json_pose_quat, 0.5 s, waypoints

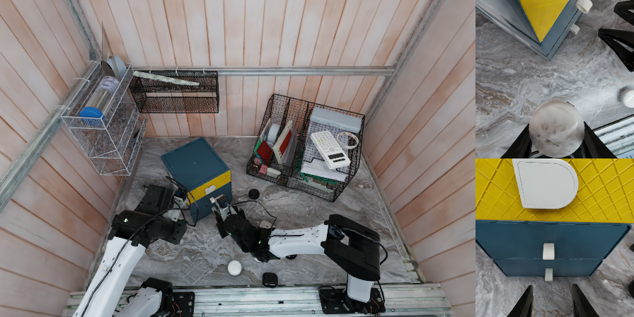R 275 120 115, 78 49 -38, 54 -84 2, 39. L 184 253 181, 36 -13 -92, -38 -92 -2, 48. Camera -111 66 888, 63 -1 -78, -2 -100 0
{"right": {"position": [0.275, 0.120, 0.115], "rotation": [0.148, -0.795, -0.238, -0.538], "gripper": 0.039}, "left": {"position": [0.184, 0.253, 0.181], "rotation": [0.028, 0.962, -0.192, 0.192], "gripper": 0.048}}

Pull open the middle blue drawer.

{"right": {"position": [0.277, 0.124, 0.117], "rotation": [0.154, -0.791, -0.231, -0.545], "gripper": 0.038}, "left": {"position": [0.186, 0.249, 0.183], "rotation": [0.043, 0.958, -0.199, 0.201], "gripper": 0.042}}
